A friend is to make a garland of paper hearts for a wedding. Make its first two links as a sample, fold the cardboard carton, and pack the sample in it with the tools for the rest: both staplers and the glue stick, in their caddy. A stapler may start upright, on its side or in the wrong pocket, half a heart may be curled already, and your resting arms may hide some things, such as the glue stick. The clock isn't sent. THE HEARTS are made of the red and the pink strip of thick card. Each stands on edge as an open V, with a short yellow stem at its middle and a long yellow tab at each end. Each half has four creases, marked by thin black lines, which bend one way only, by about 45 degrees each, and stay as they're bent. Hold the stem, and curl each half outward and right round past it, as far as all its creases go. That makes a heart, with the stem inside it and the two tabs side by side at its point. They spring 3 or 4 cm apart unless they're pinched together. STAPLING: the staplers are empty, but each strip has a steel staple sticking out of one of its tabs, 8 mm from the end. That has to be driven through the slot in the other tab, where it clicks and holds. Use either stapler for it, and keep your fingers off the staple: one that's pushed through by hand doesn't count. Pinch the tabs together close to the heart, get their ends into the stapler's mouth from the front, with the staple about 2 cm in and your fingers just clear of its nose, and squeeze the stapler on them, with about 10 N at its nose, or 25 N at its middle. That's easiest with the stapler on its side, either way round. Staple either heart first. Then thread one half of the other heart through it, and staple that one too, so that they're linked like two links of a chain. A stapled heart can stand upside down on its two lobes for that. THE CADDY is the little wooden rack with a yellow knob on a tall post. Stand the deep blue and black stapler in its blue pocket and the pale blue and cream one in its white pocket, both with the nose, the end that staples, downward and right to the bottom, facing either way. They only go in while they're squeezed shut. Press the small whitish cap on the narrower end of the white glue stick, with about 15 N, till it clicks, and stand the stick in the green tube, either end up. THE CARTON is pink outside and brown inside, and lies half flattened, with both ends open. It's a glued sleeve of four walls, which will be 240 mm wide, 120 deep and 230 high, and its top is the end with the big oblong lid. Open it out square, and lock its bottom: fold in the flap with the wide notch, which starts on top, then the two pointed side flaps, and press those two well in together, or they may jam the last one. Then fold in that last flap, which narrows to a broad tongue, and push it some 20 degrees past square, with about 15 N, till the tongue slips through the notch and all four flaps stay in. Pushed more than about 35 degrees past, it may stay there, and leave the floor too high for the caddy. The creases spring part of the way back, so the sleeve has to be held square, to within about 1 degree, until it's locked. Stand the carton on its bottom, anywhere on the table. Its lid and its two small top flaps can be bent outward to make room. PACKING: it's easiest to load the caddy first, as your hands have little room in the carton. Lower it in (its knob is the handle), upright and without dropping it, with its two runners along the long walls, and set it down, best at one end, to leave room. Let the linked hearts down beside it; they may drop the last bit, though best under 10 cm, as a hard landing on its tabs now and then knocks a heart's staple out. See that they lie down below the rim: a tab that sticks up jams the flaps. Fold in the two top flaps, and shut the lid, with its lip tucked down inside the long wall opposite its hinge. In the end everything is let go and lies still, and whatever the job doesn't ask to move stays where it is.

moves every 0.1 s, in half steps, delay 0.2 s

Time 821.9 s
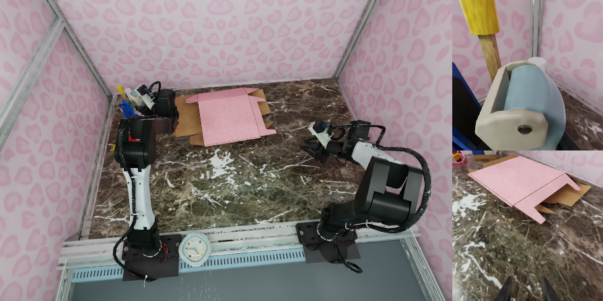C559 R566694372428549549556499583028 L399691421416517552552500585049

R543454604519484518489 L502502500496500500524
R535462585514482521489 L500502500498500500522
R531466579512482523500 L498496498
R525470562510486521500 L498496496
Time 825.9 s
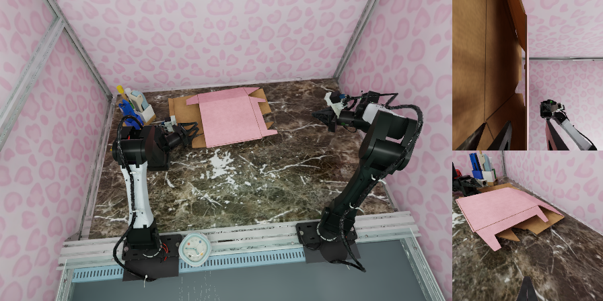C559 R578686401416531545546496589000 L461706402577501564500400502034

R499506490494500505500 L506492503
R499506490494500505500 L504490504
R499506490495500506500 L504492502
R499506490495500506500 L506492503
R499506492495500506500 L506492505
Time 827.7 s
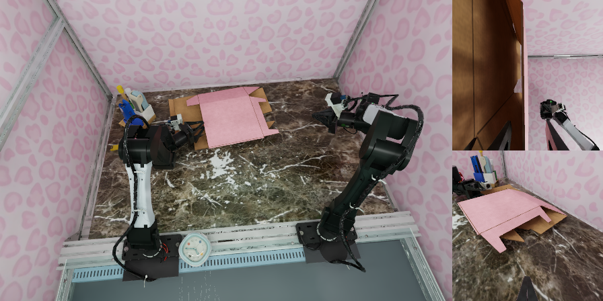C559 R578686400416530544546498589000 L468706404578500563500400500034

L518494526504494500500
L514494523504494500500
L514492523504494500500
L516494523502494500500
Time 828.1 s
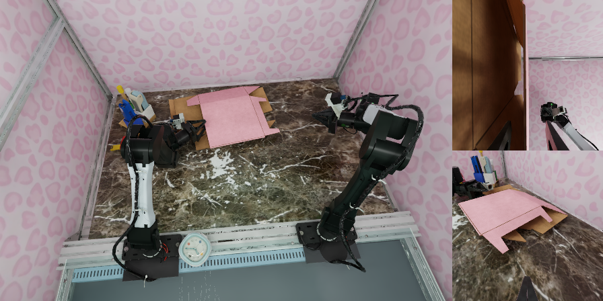C559 R578686400416530544546498589000 L470706406577500564500400500034

L514494523
L510494519
L507496517
L505496514502496500466
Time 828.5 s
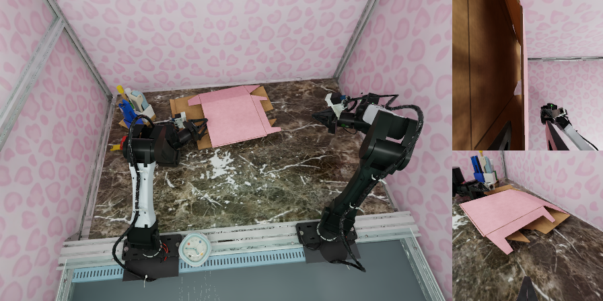C559 R578686400416530544546499589000 L471706408577500564500400500034

L505496514502496500466
L505496514502496500486
L505496514
L505496514
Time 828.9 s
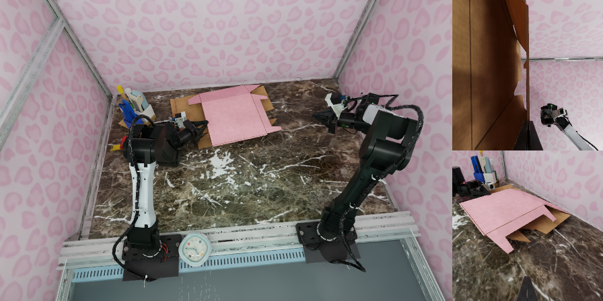C559 R578686400416530544546499589000 L472706408577500564500400500002

L503496510
L501496508
L501496508
L503496508
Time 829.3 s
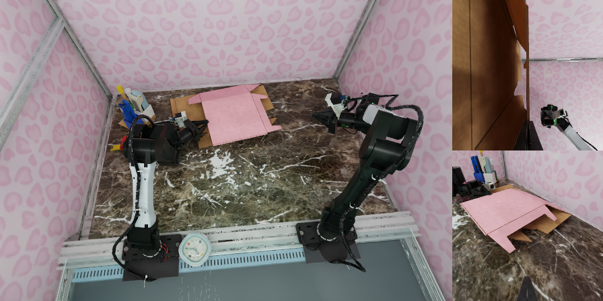C559 R578686400416530544546499589000 L472706409576500565500400500002

L503496508
L501496508
L501496508
L503496508
L503496508
L501496508
L501496508
L503496508
L503496508
L501496508
R483522488498496498500 L504476498504502500499
R466544477499490494500 L507456491508508501499
R455562466497486492500 L510436483510512499499
R464546479501488490500 L509436485510512499498
R464548481503488486500 L512436473510518499499
R464554481503488484500 L515440465512524499499
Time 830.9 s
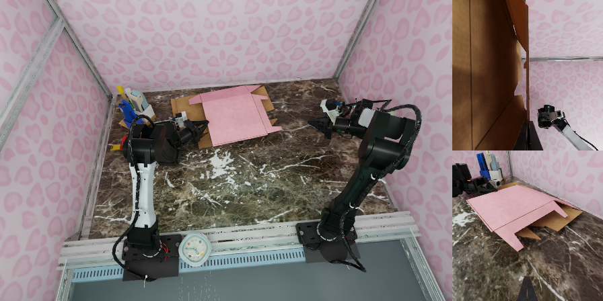C559 R573692396413531539542503591000 L472706408577501563500400501002

R452568472502484482500 L518442455512530499498
R464556481502488482500 L517442465514524499498
R473548488504490482500 L518460459510528499499
R483540492503494484500 L518476455508528499499
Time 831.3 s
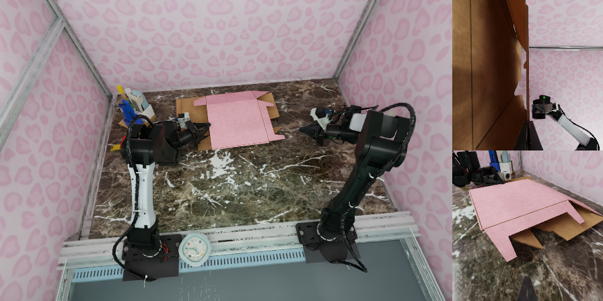C559 R565699391411533533535502594000 L475705403584502555500400503002

R485538493503494486500 L518486451506530501499
R488532495501496488500 L513486463506522501499
R496522500503498488500 L513490465506522499499
R500514504503498488500 L511494465504522498498
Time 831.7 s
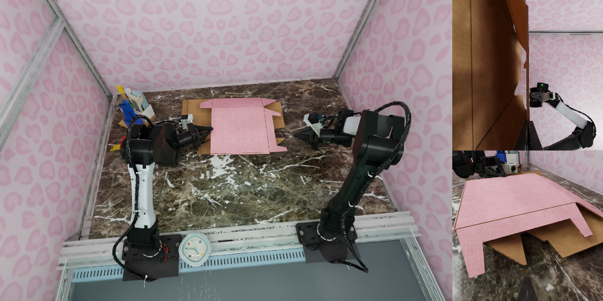C559 R562704389411536529532501595000 L478705398590501544500400503002

R502512504503500490500 L511498465504522498498
R502510502501500490500 L508498481508516499498
R502510502501500490500 L505496494510510499499
R500510502501500490500 L502492504510506499499
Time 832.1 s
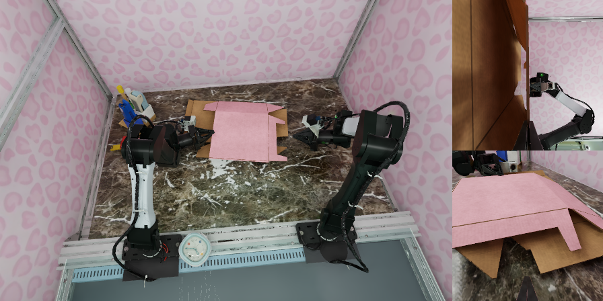C559 R561705388411536529531500595000 L479705394593501536500400501002

R500510502501500492500 L500494502504504498499
R500510502501500492500 L498498496
R500508502501500492500 L499502492498502500499
R500508502501500492500 L499504490
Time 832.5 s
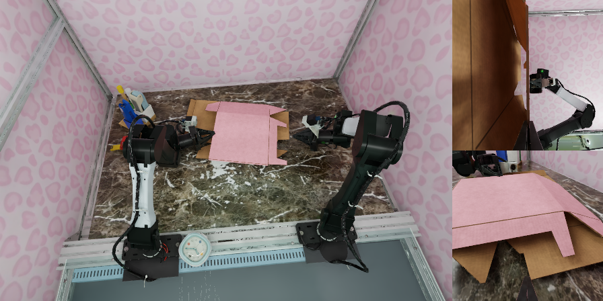C559 R561706389412537529531500595000 L480706393594500533500400499002

R500508500499500492500 L499504492
R500508500499500492500 L499504492
R500508500499500492500 L499504492
R500508500499500492500 L499504492
R500508500499500492500 L497504492
R500506500501500492500 L499504492
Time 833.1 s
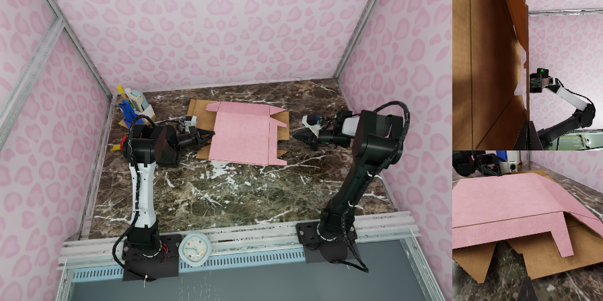C559 R561706389412537529531499595000 L480706393594500533500400499002

R500504500 L499504494
L500504496
R502496504 L500504496
R502496504 L500504496
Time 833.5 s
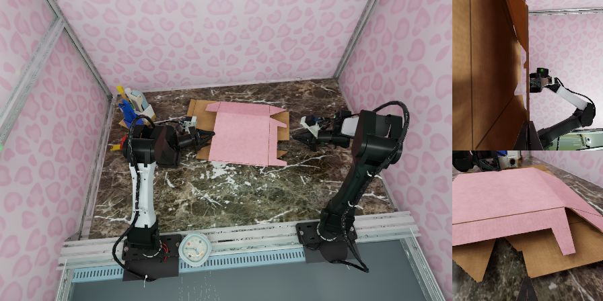C559 R561707388413539529531500595000 L480706392594499533500400498002

R502494504 L498504496
R502494504 L498504496
R502494504 L500504496
R502494504 L500504496
R502494504 L500504496
R502494504 L498504496
R502494504 L498496496496500500518
R502494504 L500490496496500500518
R502494504 L503490510496500500514
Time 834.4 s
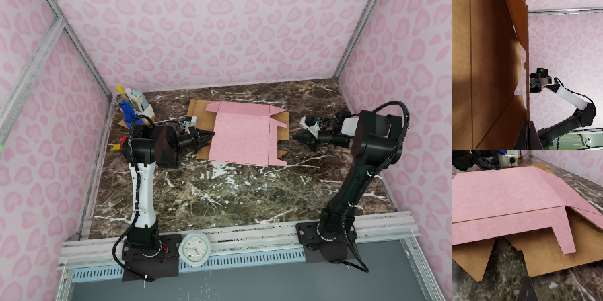C559 R561707388413540529531500595000 L480706392594499533500400498004

R502494504 L506488529
R500494504 L509488541
R500494504 L510490549498496500500
R500494502 L521494536
